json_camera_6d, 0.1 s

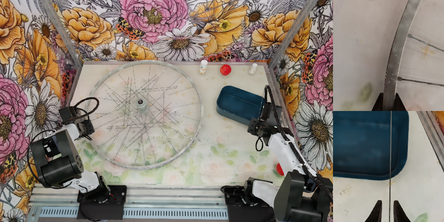R 413 72 919, 22 -2 98, 93 32 -20, 17. L -393 89 997, -11 5 99, 92 -38 12, 13. Camera 928, -1 -51 -86
{"right": {"position": [0.413, 0.072, 0.919], "rotation": [0.308, -0.947, -0.092, 0.926, 0.321, -0.197], "gripper": 0.017}, "left": {"position": [-0.393, 0.089, 0.997], "rotation": [-0.387, -0.922, 0.001, 0.916, -0.384, 0.115], "gripper": 0.013}}

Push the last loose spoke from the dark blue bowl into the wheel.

{"right": {"position": [0.413, 0.073, 0.920], "rotation": [0.309, -0.947, -0.091, 0.926, 0.321, -0.196], "gripper": 0.017}, "left": {"position": [-0.393, 0.089, 0.997], "rotation": [-0.389, -0.921, 0.001, 0.915, -0.386, 0.116], "gripper": 0.008}}
